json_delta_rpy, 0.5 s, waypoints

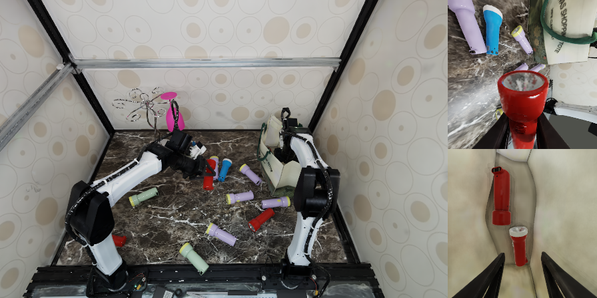R 436 -352 119, 22 -13 -97, 3 -99 14, 58. L 325 -15 186, 3 -73 -68, -13 -68 72, 35. Camera -120 -59 878, 64 -2 -77, -1 -100 1

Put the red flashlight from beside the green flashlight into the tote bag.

{"right": {"position": {"x": -10.1, "y": 15.3, "z": 102.0}, "rotation": {"roll": 5.8, "pitch": -5.7, "yaw": -3.6}, "grip": 0.60}, "left": {"position": {"x": 41.6, "y": -45.0, "z": 53.7}, "rotation": {"roll": -19.8, "pitch": -1.8, "yaw": -0.8}, "grip": 0.21}}
